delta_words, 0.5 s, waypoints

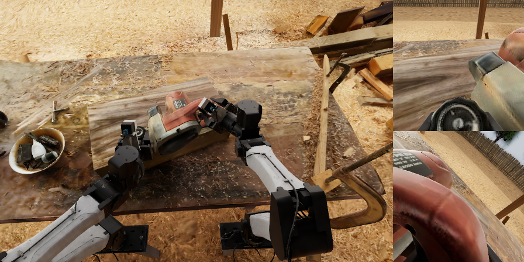R 35 599 484, -62 23 75, 58 -50 64, 60. L -198 615 386, -2 23 97, 100 2 2, 50. Camera 826, -1 84 54, 100 1 0

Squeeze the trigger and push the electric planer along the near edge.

R left 15 down 13 near 16 tipnear 1 ccw 6 tipright 1 close 6 L left 21 down 4 near 7 ccw 5 tipleft 2 close 42
